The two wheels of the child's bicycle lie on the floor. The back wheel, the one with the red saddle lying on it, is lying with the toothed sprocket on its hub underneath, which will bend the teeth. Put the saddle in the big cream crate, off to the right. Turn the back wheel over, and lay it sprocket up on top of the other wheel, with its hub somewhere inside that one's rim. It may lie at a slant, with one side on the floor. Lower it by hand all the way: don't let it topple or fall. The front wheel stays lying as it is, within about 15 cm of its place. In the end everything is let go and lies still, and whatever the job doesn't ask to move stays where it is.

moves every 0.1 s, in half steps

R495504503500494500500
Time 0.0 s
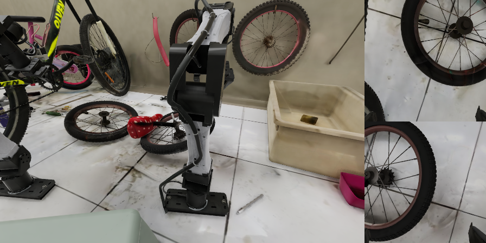C528 R529546403505587549600499491092 L352545418502587550600502492092

R487506505499490498500
R471514514498474497500
R457520522499462494500
R441530529498446492494
R429536533496436493494
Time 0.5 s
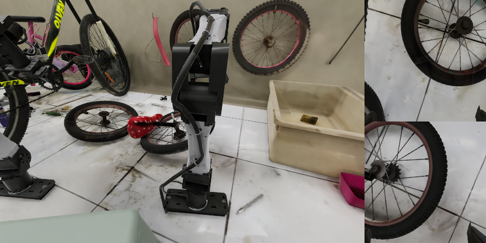C528 R524549405500588548600497505089 L352545418502587550600502492092

R424538536495432491494
R424536536498430492500
R423536535498428492495
R423536535498428492500
R419538532498426492495
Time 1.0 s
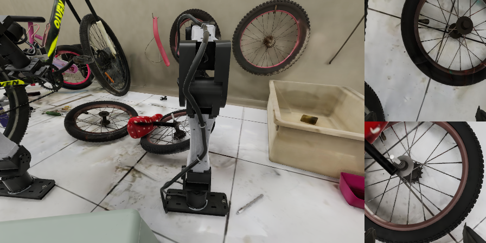C528 R508558412484590540586493550080 L352545418502587550600502492092

R417540531500426491500
R415538528501426493494
R411540525499428494495
R409542522499428494492
R406538526501428493495
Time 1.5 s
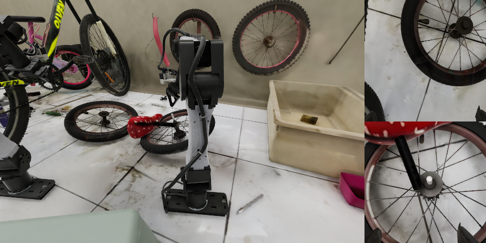C528 R492569416475593525555493583069 L352545418502587550600502492092

R406532526503428494493
R408526529505430497495
R419528528506440499495
R427530525507448501500
R442530519507464501500
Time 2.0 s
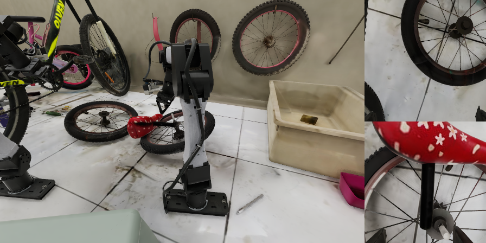C528 R478579420472595512520493598061 L352545418502587550600502492092

R452528516506476503500
R466520510505486504500
R478524501499492503500
R485520497497494502500
R486514496499494503500
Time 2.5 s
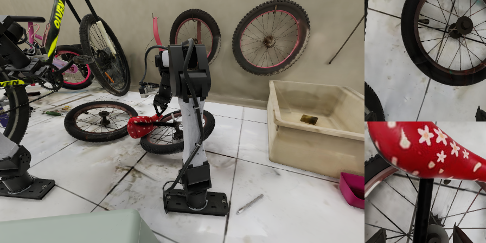C528 R474582422471595514514490598061 L352545418502587550600502492092

R487510498499494503500
R487506498499494503500
R487502498499494503500
R487502498
R487502498
R487502498
R487502498
R488502500
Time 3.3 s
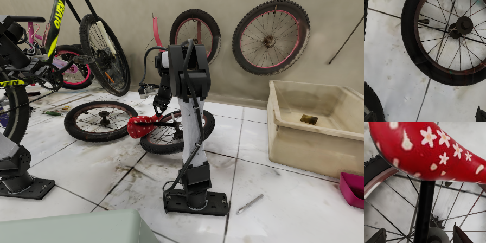C528 R473583421470595513513491599061 L352545418502587550600502492092

R491502500
R496500500
R497498502
hold
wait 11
R498504504502504499500
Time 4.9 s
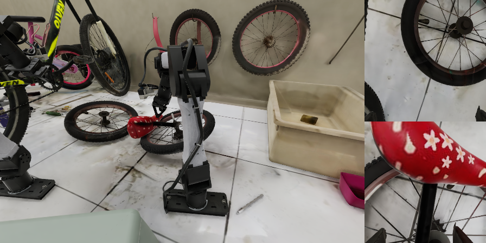C528 R472583421469594512512491599061 L352545418502587550600502492092

R497512506502506499500
R496532509500514500494
R499552507496522498494
R503568501491526496493
R503570498490528494495
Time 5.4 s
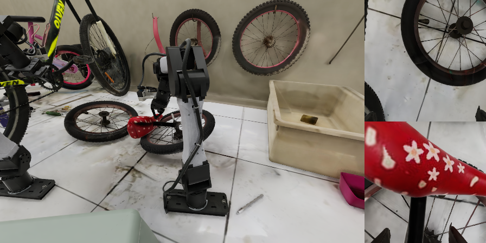C528 R469588426468593518518487597052 L352545418502587550600502492092

R509556495489522493500
R509550492491518492500
R507544496494514494500
R509544495494510494500
R509542492492508493500
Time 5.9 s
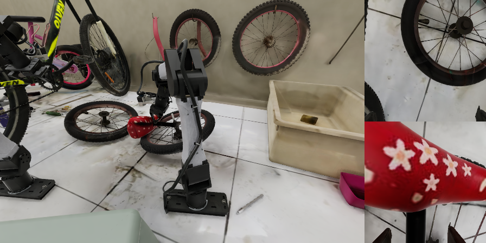C528 R468595427469593519524489596051 L352545418502587550600502492092

R509540492493508492500
R509536492494506494500
R508536491494506494500
R511532491494506494500
R510532490494506494495
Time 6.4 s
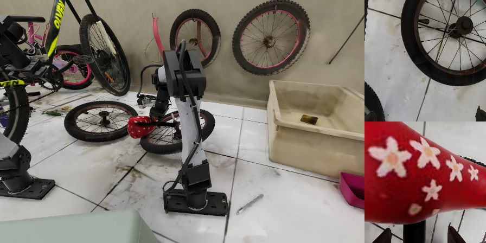C528 R467598427469593518524489596051 L352545418502587550600502492092

R510530490494506494495
R510528490494506494500
R512524489494506494500
R513520490494506494460
R513520490494506494460
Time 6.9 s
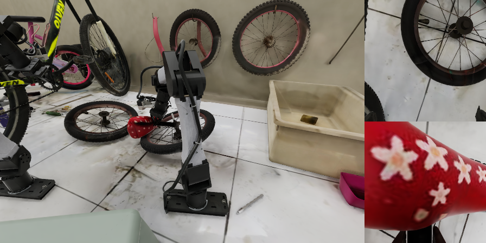C528 R466600427469593517524490597023 L352545418502587550600502492092

R514518492496506493478
R515518494496506493479
R515518494496506493479
R516518496498506492490
R515518494496506493490
R515518494496506493490
R515518494496506493490
R515518494496506493490
R515518494498506492490
R515518494496506493490
R515518494496506493490
R515518494496506493514
R515518494496506493509
R513516495496506493506
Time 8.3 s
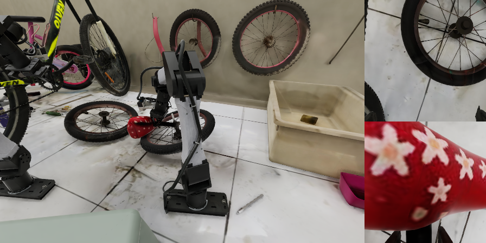C528 R467601427471594517526490596032 L352545418502587550600502492092

R509510495
R505502497
R502502496
hold
R499502498
R498506501
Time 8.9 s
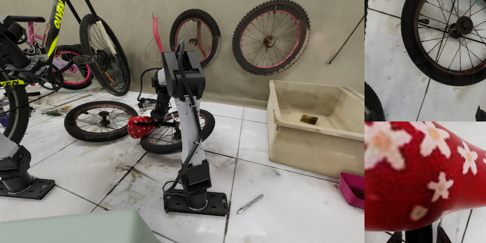C528 R468602427473595517527490596031 L352545418502587550600502492092

R498506501
R499504498
hold
hold
R499500498501500502470
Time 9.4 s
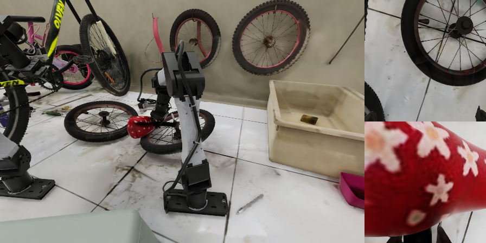C528 R468603427473595517527491596031 L352545418502587550600502492092

R499500498501500502470
R499498498500500500478
R499498498500500500478
R499498498501500502478
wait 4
R499492498
R498486497
R495466498504500507490
R492446498505498509490
R489420497508498514490
R485390502513500518490
R484362509517502522490
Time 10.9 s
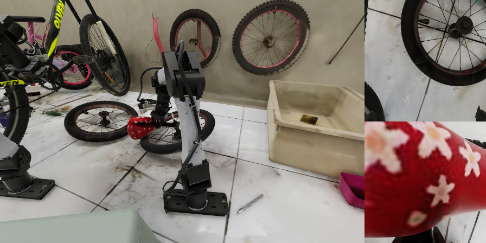C528 R469602424474596512527495596023 L352545418502587550600502492092

R481336523523506528490
R482312533529510532490
R485300534530514533490
R492310530528516533490
R494322526527516531490
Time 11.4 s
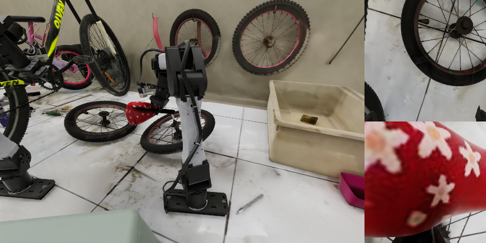C528 R469585426472595516533494594023 L352545418502587550600502492092

R492350518523512528490
R489370513522508527490
R486394508521504525490
R487408505520500523490
R486414503519500521490
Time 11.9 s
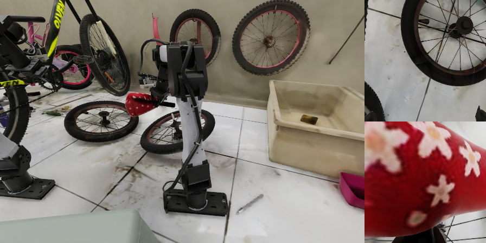C528 R470575428470593521539493592023 L352545418502587550600502492092

R486414503519498521490
R486414503519498521490
R486414503519498521490
R486414503519498521490
R486414503519498521490
R488422502520498519490
R489440497515498514490
R490466499508498509490
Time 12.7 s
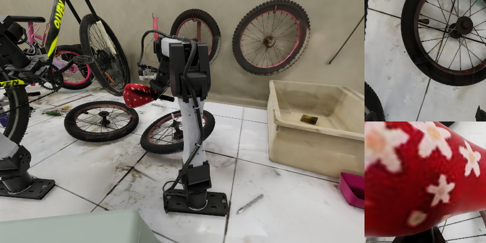C528 R469566428463589527540489591023 L352545418502587550600502492092

R493488504
R496498505
R496498505
R496498505
R506492506502504503490
R518486508503506505490
R547470515503516510490
R570452518508522514490
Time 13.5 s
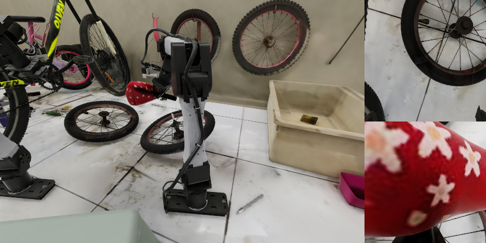C528 R474564429462588529545490589023 L352545418502587550600502492092

R592430521511530519490
R601414521515532522490
R603410520516534523490
R600416519514534524490
R601430512513536523490
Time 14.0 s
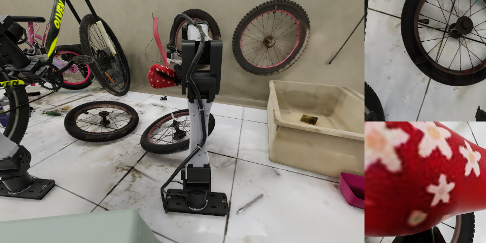C528 R499550434463580547568489572023 L352545418502587550600502492092

R603440508514538520490
R611454497512544516490
R615456492514548513490
R621460486515550510490
R621472482510552510490
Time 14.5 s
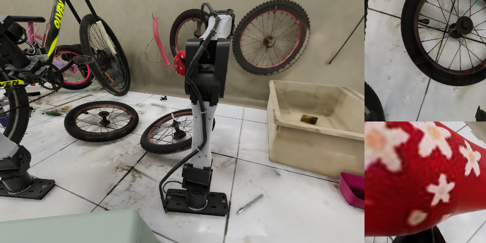C528 R523540434476573564587488547023 L352545418502587550600502492092

R623488481507552512490
R627500485504554511490
R632504485502556512490
R634502484504558511490
R636498485506558510490
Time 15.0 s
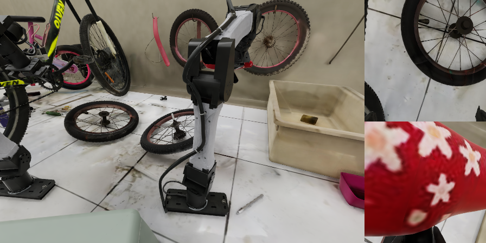C528 R553534428501566575599491507023 L352545418502587550600502492092

R640496487505560509490
R645498484506560506490
R651498486508560502490
R654504475508558502490
R654506468509558500490
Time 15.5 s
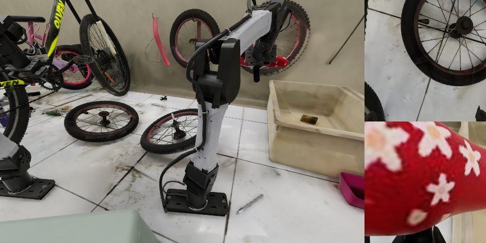C528 R579531422527561575595495470023 L352545418502587550600502492092

R656506462510558497490
R654508459509558495490
R653514454509558495490
R655516453509558495490
R656520451507558496490
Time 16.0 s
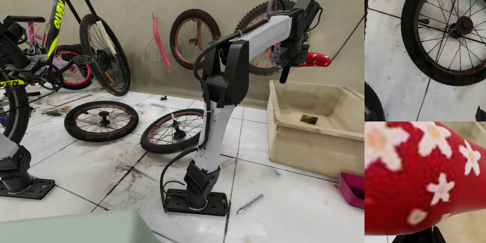C528 R607529413554552566579495439023 L352545418502587550600502492092

R655522449507560496490
R651532454504556495490
R645540456502554496490
R636564464500546500490
R631582472498542501490
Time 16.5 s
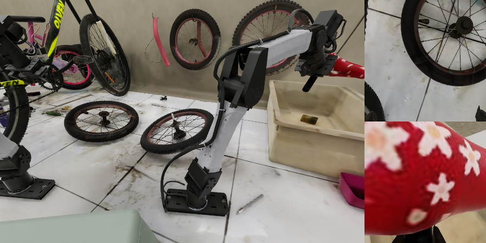C528 R632537407570550551560498420023 L352545418502587550600502492092

R621600475493538504490
R614606479491536505490
R595610481489530509490
R578610483487526510490
R557610486485520513490
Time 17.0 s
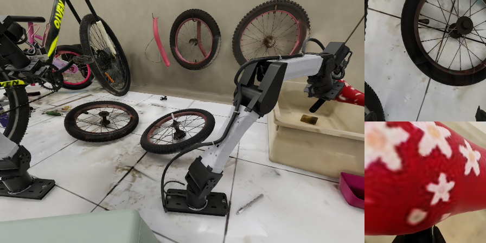C528 R648561405569561539549500413023 L352545418502587550600502492092

R544614489483516514490
R536620491482512517490
R534626490480510518490
R532620491480510518490
R531612489481510515490
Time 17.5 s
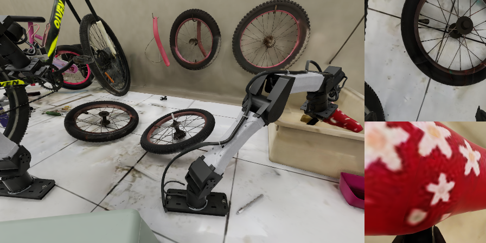C528 R650586406557576532548501412023 L352545418502587550600502492092

R531592489483510510490
R528576489485510506490
R525566488487508505490
R522564485487508505490
R518570483485508506490
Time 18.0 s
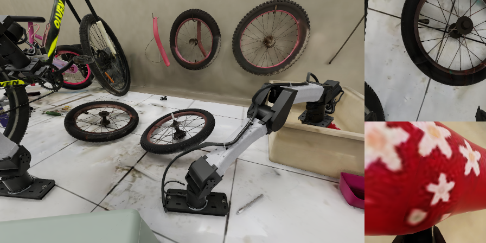C528 R651600406548583527548501412023 L352545418502587550600502492092

R514580480483508507490
R510584481483508507490
R507582480485506506490
R507566480486506503490
R507556480488506502490
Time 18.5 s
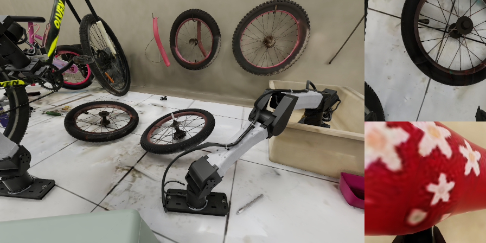C528 R651609406544586525548501412023 L352545418502587550600502492092

R506554478485506502490
R506554478485506502490
R506554478485506502490
R506552478486506503490
R504552479488506502490
R506548478487506501490
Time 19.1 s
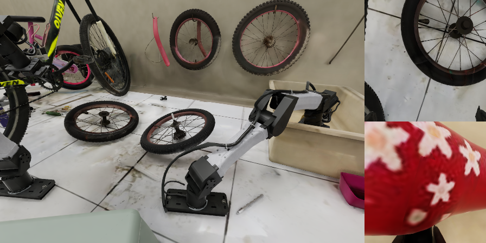C528 R651610406543587524548501412023 L352545418502587550600502492092

R507542480487506501490
R506540478487506501490
R506540478487506501490
R507538480487506501490
R509538479487506501490
R509542479487506498490
R511542480487506498490
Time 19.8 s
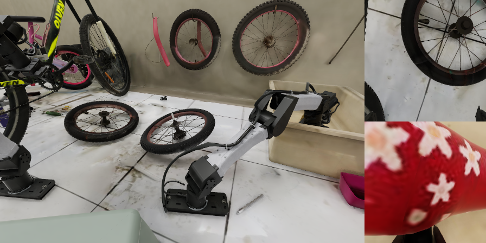C528 R651611406543587524548501412023 L352545418502587550600502492092

R509542479487506498490
R503544477487506501490
R503544477487506501490
R506538478487506501490
R507534480487506498490
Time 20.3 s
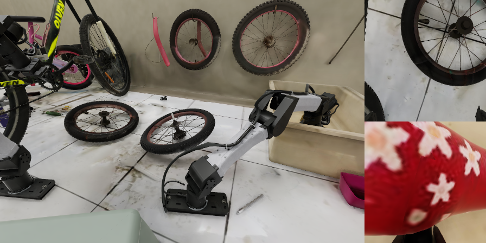C528 R651613406542587524548501412023 L352545418502587550600502492092

R509532479487506498490
R506534478487506498490
R506534478488506500490
R504534479487506501490
R506528478488506500490
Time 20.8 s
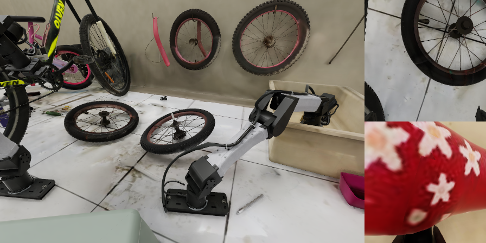C528 R651613406542587524548501412023 L352545418502587550600502492092

R506528478487506498490
R510526481487506498490
R509528479487506498490
R509526479487506498490
R510526481489506497490
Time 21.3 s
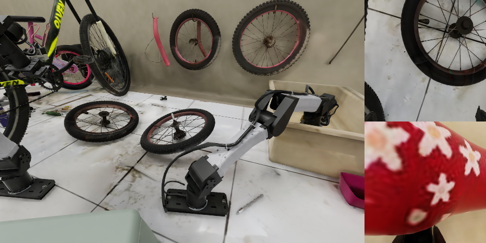C528 R650614406542588524548501412023 L352545418502587550600502492092

R510526481489506497490
R510532481489506497490
R510538481489506497490
R507544480487506498490
R503548477487506501490
R503542477487506501490
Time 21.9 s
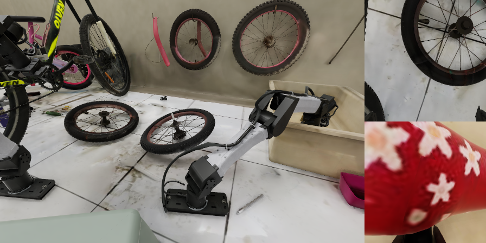C528 R651615406543587524548501412023 L352545418502587550600502492092

R506538478487506498490
R506538478487506498520
R503536477487506501520
R501534477487506501516
R497536474486506503500
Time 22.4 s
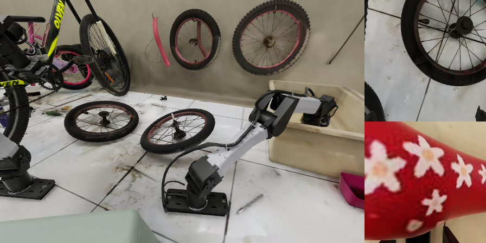C528 R652615407544586525548501412042 L352545418502587550600502492092

R497536474486506503500
R497536474486506503500
R497532474486506503514
R497528474486506503514
R496518472485506502507
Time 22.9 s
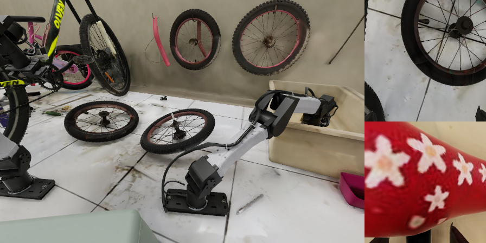C528 R652615407544586525548501412055 L352545418502587550600502492092

R494508473487506501500
R490482471489506497500
R487462468490506494500
R484448468492508493500
R483450466492508493500
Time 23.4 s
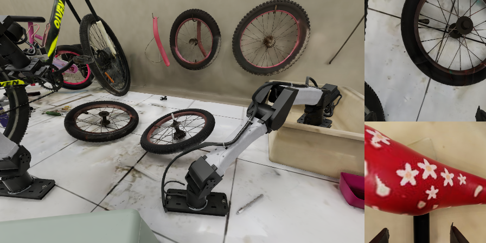C528 R651600406550582528548501412056 L352545418502587550600502492092

R481450467493508488500
R481448467494508485500
R477438467497508483500
R476428470498508480500
R463430475496508484500
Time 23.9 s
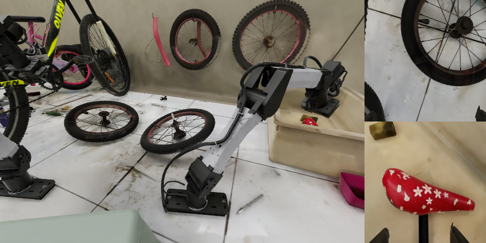C528 R649577405563569535548501412056 L352545418502587550600502492092

R451436479494508490500
R444448483493510495500
R440458492490510499500
R448490497486510503500
R466512496485510506500
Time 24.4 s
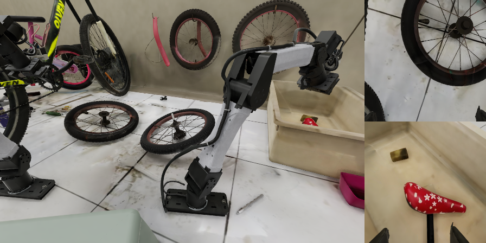C528 R638551404571559539548501412056 L352545418502587550600502492092

R488540491483512507500
R502552487483512507500
R505552488485512506500
R506550490485510506500
R506552490485510506500
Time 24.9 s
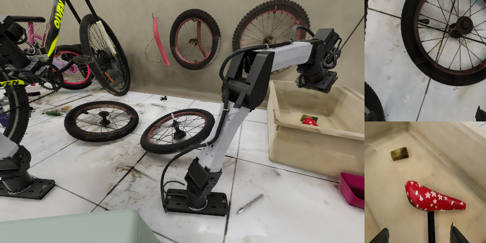C528 R636550404571559538547501412056 L352545418502587550600503492092

R504552491485510506500
R506552490485510506500
R506552490485510506500
R504552491485510506500
R504552491485510506500
R504552491485510506500
R504552491483508507500
R504552491483508507500
R504550491485508506500
R507548492485508506500
R505548493487506505500
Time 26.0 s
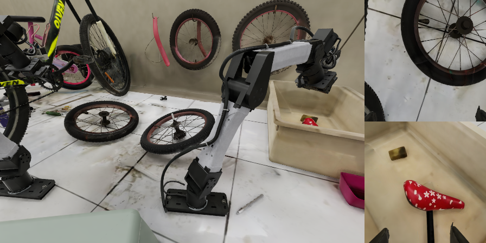C528 R636550404571560537546500411056 L352545418502587550600503492092

R505548493488506507500
R505548493488506507500
R505548493488506507500
R505548493488506507500
R505548493488506507500
R505550493488506507500
R505548493488506507500
R504540495490504506500
